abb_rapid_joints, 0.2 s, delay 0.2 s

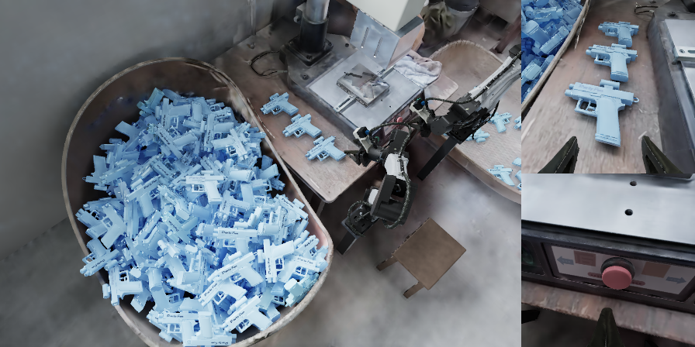R joints 82 80 34 -23 43 60, 150 -78 73, 72 18 -68, 24 -97 0, 0. L joints -61 56 23 -26 -55 -54, 217 215 115, 86 15 -49, 17 -99 0, 62. Camera -111 961 1319, 35 -30 -89, -65 -76 0
T_ROB_R: MoveAbsJ [82.3,79.6,34.5,-22.9,43.3,59.6], vmax, fine, tool0;
T_ROB_R: g_MoveTo 0.0;
T_ROB_L: MoveAbsJ [-60.6,56.4,22.8,-25.7,-55.2,-54.4], vmax, fine, tool0;
T_ROB_L: g_MoveTo 61.5;

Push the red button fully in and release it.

T_ROB_R: MoveAbsJ [78.9,81.8,32.7,-16.5,44.5,55.9], vmax, fine, tool0;
T_ROB_L: MoveAbsJ [-60.8,56.6,23.4,-26.9,-55.6,-54.9], vmax, fine, tool0;
T_ROB_L: g_MoveTo 62.0;
